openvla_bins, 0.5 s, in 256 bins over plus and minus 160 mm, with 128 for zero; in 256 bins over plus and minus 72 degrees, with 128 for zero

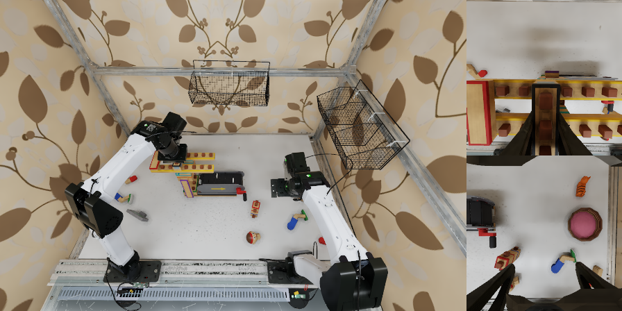R 210 137 773, 1 26 97, 100 0 -1, 93. L -224 15 788, 0 31 95, 100 0 0, 31. Camera 867, 0 -63 -78

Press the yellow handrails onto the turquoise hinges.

128 128 128 128 128 128 255 130 110 114 137 131 125 129
